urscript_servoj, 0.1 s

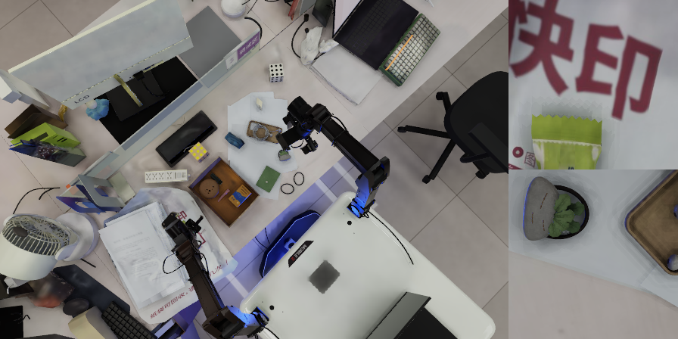R joints -6 108 98 -76 -9 -80, 374 -312 141, 5 16 -99, 97 -26 0, 87. L joints -10 113 83 -39 -4 -11, 446 238 54, 34 1 -94, 5 -100 1, 28. Camera 307 0 1279, 9 -10 -99, -73 -69 0
servoj([-0.1057, 1.8840, 1.7187, -1.3289, -0.1653, -1.3980]) # right
rq_move(1) # right
servoj([-0.1660, 1.9713, 1.4550, -0.6799, -0.0737, -0.1984]) # left
rq_move(173) # left

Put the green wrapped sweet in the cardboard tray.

rq_move(0) # right
servoj([-0.1674, 1.9789, 1.4540, -0.6836, -0.0721, -0.2002]) # left
rq_move(208) # left
